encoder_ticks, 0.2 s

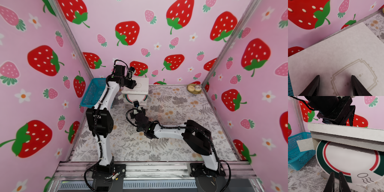R joints 64 123 80 40 46 1, 366 151 196, 96 28 -6, 29 -96 2, 10. L joints -9 120 119 -44 18 18, 550 175 234, 62 -40 -67, -55 -84 -1, 54. Camera -51 89 798, 64 -1 -77, -1 -100 0
2772,3451,2954,2498,2577,2065,10,1949,3416,3407,1548,2250,2252,54

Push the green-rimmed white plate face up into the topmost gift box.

2761,3466,2971,2493,2563,2072,10,1948,3420,3402,1540,2243,2249,55
